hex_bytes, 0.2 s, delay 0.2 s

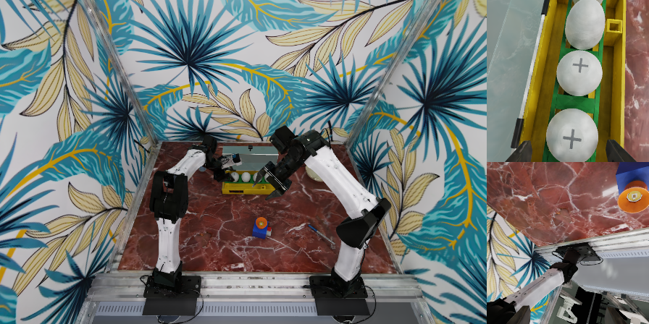R 69 603 353, -57 80 -21, 71 34 -62, 58. L -48 796 556, 64 76 10, 14 2 -99, 58. Camera 889, 1 78 62, 100 -1 0

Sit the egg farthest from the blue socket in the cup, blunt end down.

8008008008008008005CB8078028248008008005D7
